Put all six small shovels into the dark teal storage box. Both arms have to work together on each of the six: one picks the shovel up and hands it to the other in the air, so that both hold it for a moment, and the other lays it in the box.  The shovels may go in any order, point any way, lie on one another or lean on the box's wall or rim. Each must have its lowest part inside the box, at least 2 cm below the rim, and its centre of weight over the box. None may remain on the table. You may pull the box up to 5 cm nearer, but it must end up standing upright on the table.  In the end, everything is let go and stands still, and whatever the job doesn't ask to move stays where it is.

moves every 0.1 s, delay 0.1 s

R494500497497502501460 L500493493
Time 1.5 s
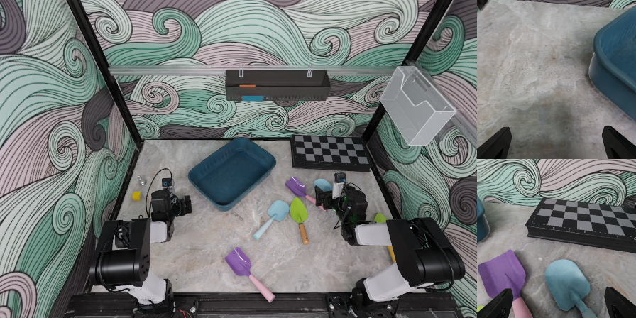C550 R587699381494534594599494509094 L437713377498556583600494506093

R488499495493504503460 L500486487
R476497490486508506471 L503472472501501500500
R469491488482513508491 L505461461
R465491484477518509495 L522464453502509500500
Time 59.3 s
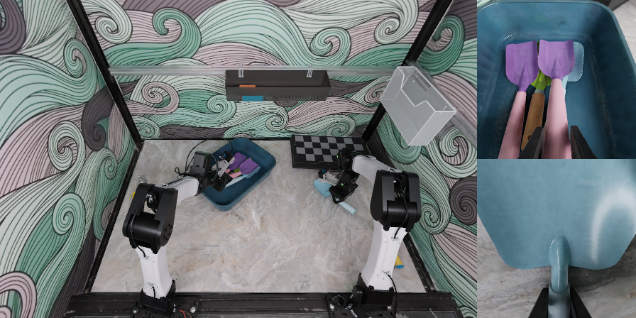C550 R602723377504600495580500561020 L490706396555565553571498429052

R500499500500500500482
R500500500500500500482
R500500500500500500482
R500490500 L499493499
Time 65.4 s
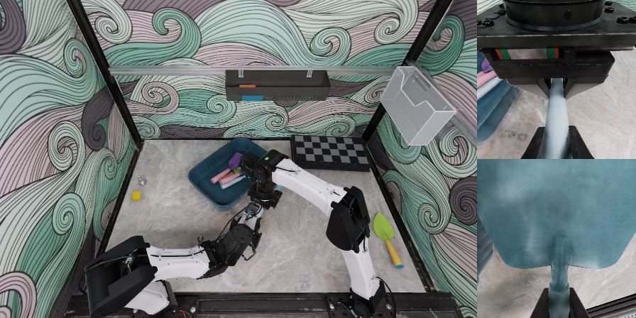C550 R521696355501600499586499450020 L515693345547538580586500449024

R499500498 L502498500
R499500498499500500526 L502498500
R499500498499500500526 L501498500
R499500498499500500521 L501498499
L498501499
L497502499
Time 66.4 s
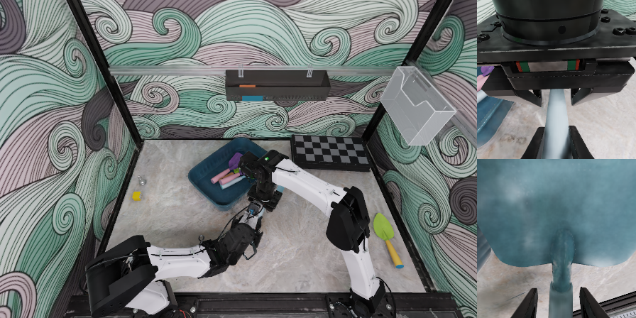C550 R521695354501600498587498450044 L516692345548537580586501448024

R524450504506497505500 L481500509
R549457494503494503500 L464498520498501500490
R569465488501492501500 L452496530
R582478480498490498500 L449497540496505504490
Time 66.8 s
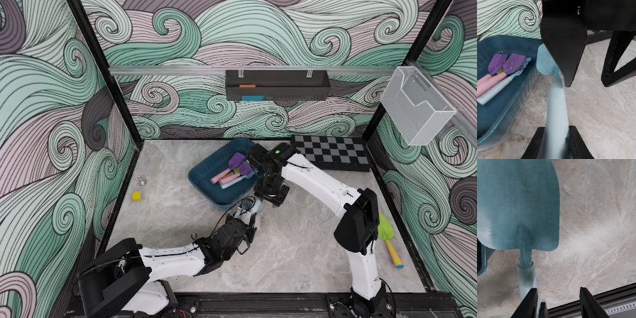C550 R531685352499600500588501452044 L506690353545536582588498452024

R581488479497488498500 L455501542493511507490
R577494480498485499500 L464506545490516510490
R575495480500484501500 L473502548489520509490
R575493481501484502500 L478503549488522509490
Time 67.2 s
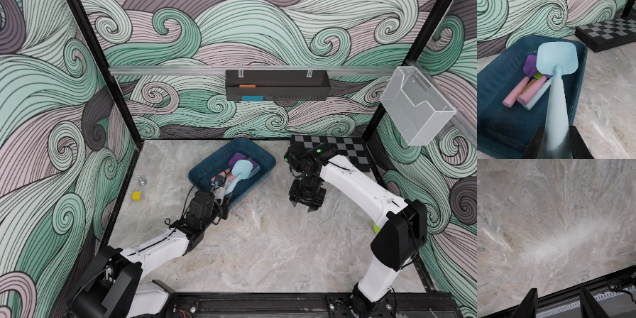C550 R559683345502600494591495458044 L487688372542543580588500453024

R574493482502483503500 L477506547486523509490
R574499482503483502500 L476507545485522509490
R574506480502482501500 L474508544485521508490
R572515481502481501500 L476510536485520507490
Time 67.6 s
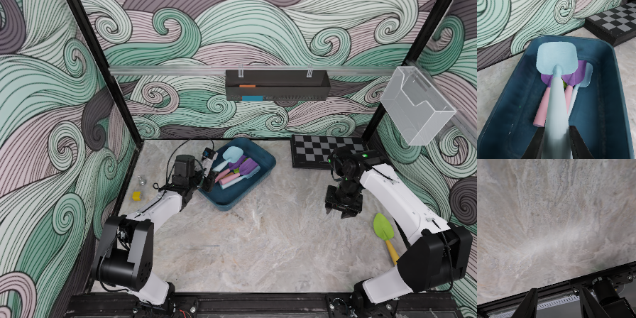C550 R584683338500600493593498464044 L475685394548554569581503442024

R571521485503480501500 L478512530485518506490
R569528488503480500500 L487513514487515504490
R568532490504479499500 L494513502488512502490
R568534492505479499500 L501513491490509500490
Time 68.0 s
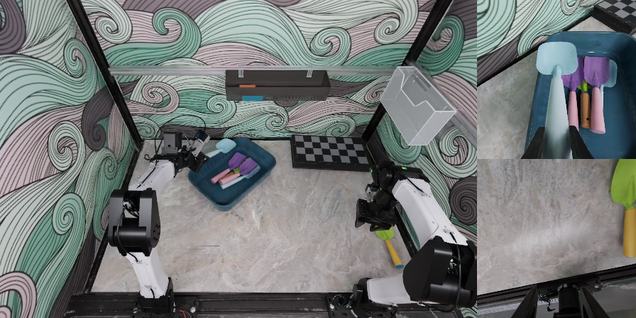C550 R606692331497599489596500472044 L467686406550563560575503434024

R569536493506480498500 L504511489492507499490
R566534495505481498500 L503509491494505498490
R561533497504481497500 L502507493495504498490
R545524500504483497500 L502506495496504498490
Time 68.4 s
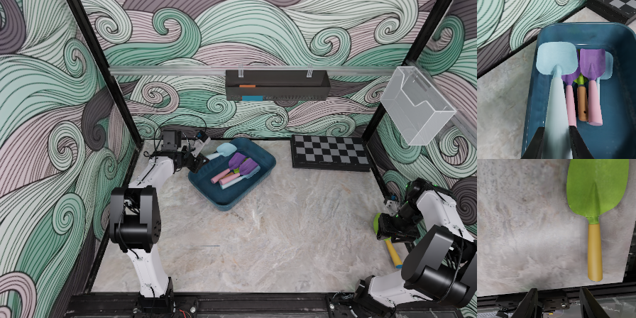C550 R627703326496599491598502482044 L467687405551565556572502431024

R532516502504486497500 L502505496496503497490
R518508503504490497500 L502504497497502498490
R511504503503493498500 L501503497498502498490
R506503501502496498500 L501501498
